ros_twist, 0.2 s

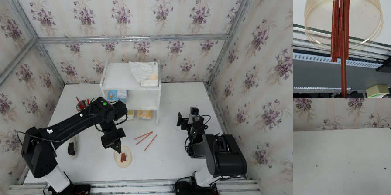R 367 -313 126, 98 -3 -19, -4 -100 -4, 93. L 143 56 176, -42 -26 -87, 40 -91 8, 3. Camera -128 -65 875, 64 -1 -77, -2 -100 0

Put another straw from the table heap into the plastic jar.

right_twist: {linear: {x: 0.000, y: 0.000, z: 0.000}, angular: {x: 0.00, y: 0.00, z: 0.00}}
right_gripper: {position: 0.093}
left_twist: {linear: {x: 0.053, y: 0.017, z: -0.122}, angular: {x: 0.00, y: 0.22, z: 0.04}}
left_gripper: {position: 0.001}
